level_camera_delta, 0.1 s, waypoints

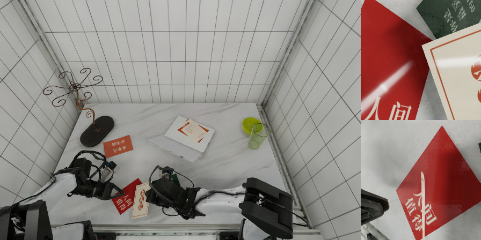R -137 792 275, -73 59 33, 63 78 -1, 1. L -252 811 284, 76 65 7, 63 -70 -34, 8. Camera 876, 0 76 65, 100 0 0

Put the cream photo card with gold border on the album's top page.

R492472504504498508499 L502495501501501497501
